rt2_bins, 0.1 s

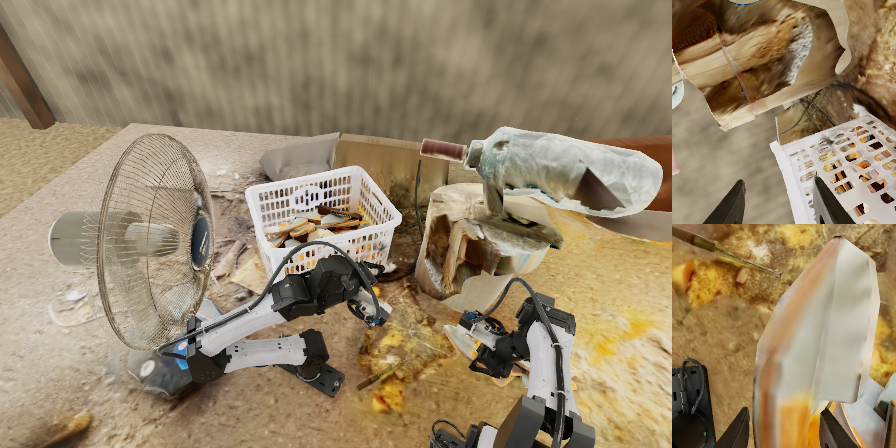R 170 -156 149, 0 43 -91, 99 -14 -7, 42. L 192 134 275, 89 -34 -31, -19 35 -92, 42. Camera -343 -53 951, 64 37 -67, 50 -87 0

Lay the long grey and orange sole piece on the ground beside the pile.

0 126 124 125 126 128 128 255 128 128 127 128 128 128 139
